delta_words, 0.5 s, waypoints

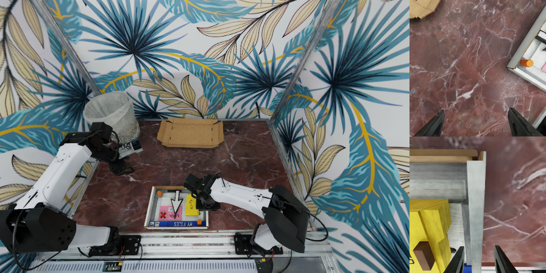R 23 750 181, 1 100 -1, 100 -1 0, 35. L -333 616 327, 29 94 17, 51 0 -86, 74. Camera 798, 1 78 62, 100 -1 0

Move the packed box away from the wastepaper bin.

R left 2 down 4 away 3 tipaway 0 close 10 L near 1 tipaway 0 open 1
